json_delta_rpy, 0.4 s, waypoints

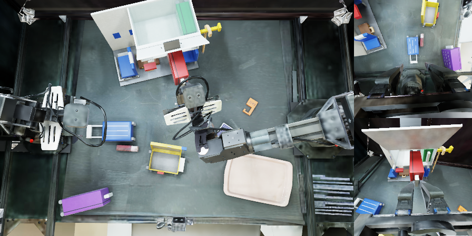R 93 -7 198, 87 25 -42, 27 -96 -2, 10. L -17 278 205, 1 -30 -95, -100 -1 0, 62. Camera -112 0 867, 17 1 -99, 1 -100 -1

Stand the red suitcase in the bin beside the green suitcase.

{"right": {"position": {"x": 13.8, "y": -1.9, "z": -5.6}, "rotation": {"roll": -0.8, "pitch": -0.1, "yaw": -0.9}, "grip": 0.00}, "left": {"position": {"x": 0.0, "y": 0.2, "z": -0.1}, "rotation": {"roll": -0.1, "pitch": 0.0, "yaw": 0.0}}}
